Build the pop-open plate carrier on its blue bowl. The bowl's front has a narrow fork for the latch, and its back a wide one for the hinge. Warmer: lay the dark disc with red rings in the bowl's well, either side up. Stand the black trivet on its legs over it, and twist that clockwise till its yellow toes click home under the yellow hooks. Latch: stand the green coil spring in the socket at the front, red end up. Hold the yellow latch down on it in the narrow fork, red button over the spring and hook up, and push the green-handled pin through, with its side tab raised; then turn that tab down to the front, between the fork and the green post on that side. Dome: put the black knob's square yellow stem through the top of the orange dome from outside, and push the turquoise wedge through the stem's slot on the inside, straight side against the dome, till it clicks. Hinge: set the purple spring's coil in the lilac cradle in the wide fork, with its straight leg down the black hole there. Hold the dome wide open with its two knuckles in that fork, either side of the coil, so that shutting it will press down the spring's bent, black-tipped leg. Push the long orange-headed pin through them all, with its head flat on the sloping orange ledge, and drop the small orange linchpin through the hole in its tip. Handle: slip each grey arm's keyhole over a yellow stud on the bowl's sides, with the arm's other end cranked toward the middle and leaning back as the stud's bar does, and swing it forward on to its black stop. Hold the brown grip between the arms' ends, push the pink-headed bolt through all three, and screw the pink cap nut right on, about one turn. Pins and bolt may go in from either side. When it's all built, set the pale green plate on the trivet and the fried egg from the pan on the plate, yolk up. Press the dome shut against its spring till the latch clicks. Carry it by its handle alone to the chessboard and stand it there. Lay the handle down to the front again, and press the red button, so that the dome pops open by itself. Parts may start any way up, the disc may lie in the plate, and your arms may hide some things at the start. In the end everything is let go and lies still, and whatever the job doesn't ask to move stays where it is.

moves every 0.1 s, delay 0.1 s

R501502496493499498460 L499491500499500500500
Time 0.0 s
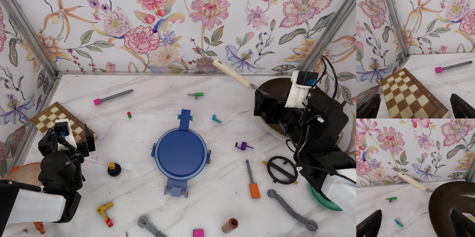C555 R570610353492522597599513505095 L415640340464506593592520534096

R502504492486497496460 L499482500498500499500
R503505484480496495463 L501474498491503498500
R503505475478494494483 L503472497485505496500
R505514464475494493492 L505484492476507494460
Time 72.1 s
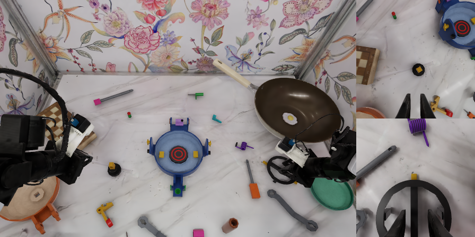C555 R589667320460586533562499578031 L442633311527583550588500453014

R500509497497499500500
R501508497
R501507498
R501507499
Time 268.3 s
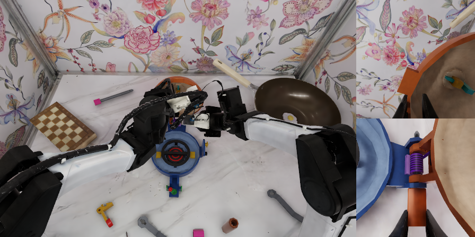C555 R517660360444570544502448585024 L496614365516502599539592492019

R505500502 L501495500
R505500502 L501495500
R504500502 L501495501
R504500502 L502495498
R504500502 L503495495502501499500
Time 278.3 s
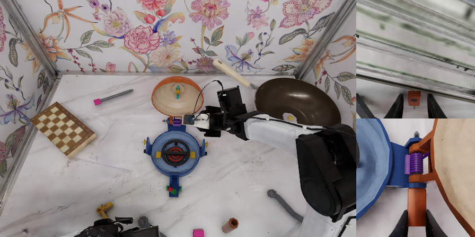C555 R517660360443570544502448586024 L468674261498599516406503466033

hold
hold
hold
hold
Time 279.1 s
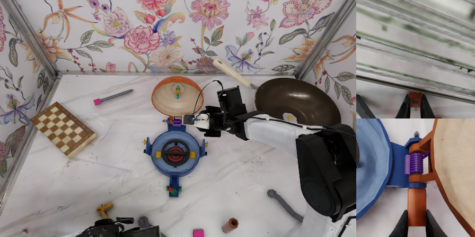C555 R517660360443570544502448586024 L468674261498599516406503467014

L500500500500500500486
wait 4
L499490502
L499481504500499500490
L500464506497494495490
L504450506495489489490
L504445508493486485490
L501448507491485485490
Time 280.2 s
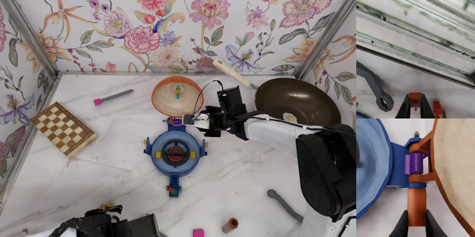C555 R517660360443570544502448586024 L469665264504599514409509460014

L498455508489485485490
L500458509488486485490
L503460513489487483490
L507460516490488481490
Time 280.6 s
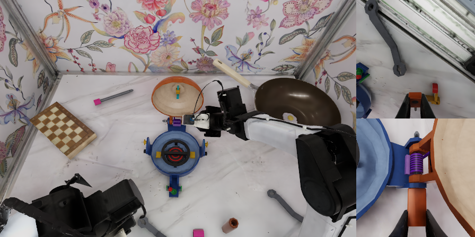C555 R517660360443570544502448586024 L469651270517598507421518441014

L509462520491489479490
L510462522491490478490
L512464526492491477490
L514466530492491476490
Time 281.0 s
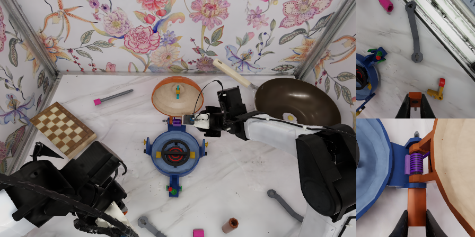C555 R517660360443570544502448586024 L469641278534594503437525426014

L516468533493492475490
L517469535495492475490
L516474526498496480490
L517474529500496479490
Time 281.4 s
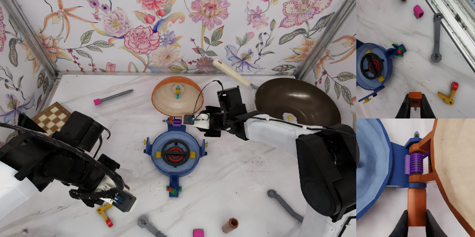C555 R517660360443570544502448586024 L470635289551586501454528416014

L517474535500495478490
L515476535501495480490
L515477539502495480490
L516477541502495479490
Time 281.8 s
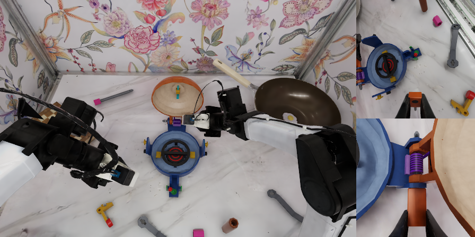C555 R517660360443570544502448586024 L473632299563577502465531412014

L514477540502495480490
L515479543502494479490
L516480544503494478490
L515480544503494479490
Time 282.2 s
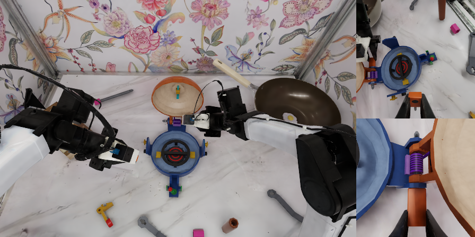C555 R517660360443570544502448586024 L475630311576565506478534409014

L515483547504495478490
L515484550505495477490
L514484550506495478490
L514489549506496478490
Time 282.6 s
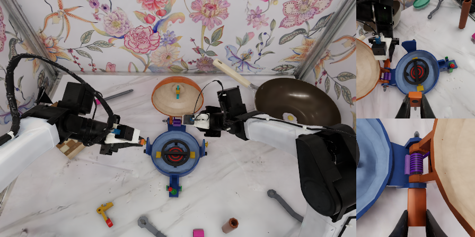C555 R517660360443570544502448586024 L478631323584553511489536407014

L515494547507497478490
L514499546507498478490
L515506543507499479490
L515507542509499479490
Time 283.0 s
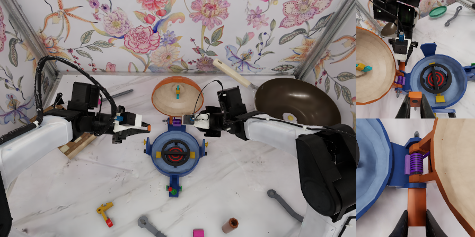C555 R517660360443570544502448586024 L481635336591538516500538408014

L515506537511500481490
L514506530512501483490
L513504525513501485490
L511502518513502488490
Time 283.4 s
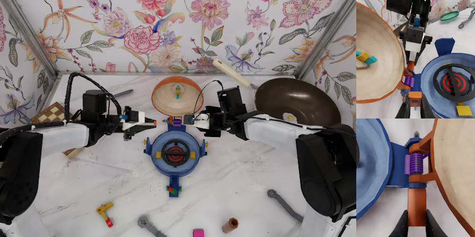C555 R517660360443570544502448586024 L484644346595523519509540409014

L509501513512502491490
L508499508510502493490
L508499505509502494490
L508501504507502495490
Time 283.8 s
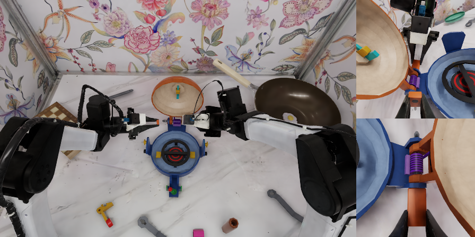C555 R517660360443570544502448586024 L486649351597514521512545412014

L508502503506502496490
L509500504505501497490
L509497506505501498490
L508494506505501498490
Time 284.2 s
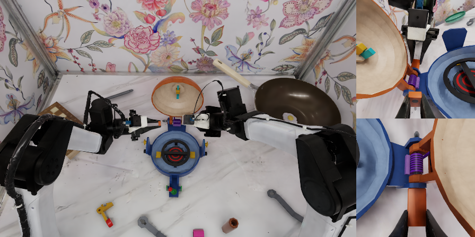C555 R517660360443570544502448586024 L487652351597512520512546412014

L508493509505500498490
L509493511504500498490
L510494511504500499490
L510495512504500499490
